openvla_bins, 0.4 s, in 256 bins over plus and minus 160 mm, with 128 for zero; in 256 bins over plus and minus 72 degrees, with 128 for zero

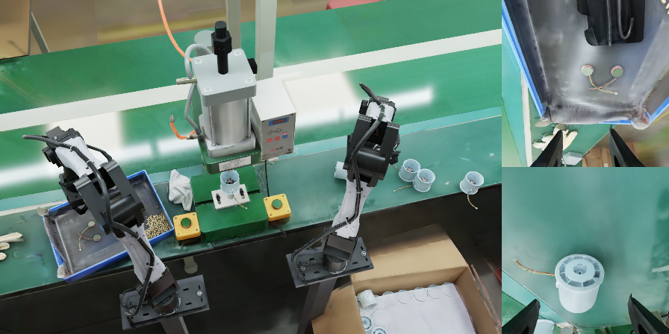R 302 -6 1410, -19 57 80, -12 80 -59, 84. L -470 103 1267, -21 67 71, 53 69 -49, 41. Camera 1215, 0 -58 -82

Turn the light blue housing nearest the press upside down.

125 139 143 130 116 135 234 128 128 128 128 128 128 116
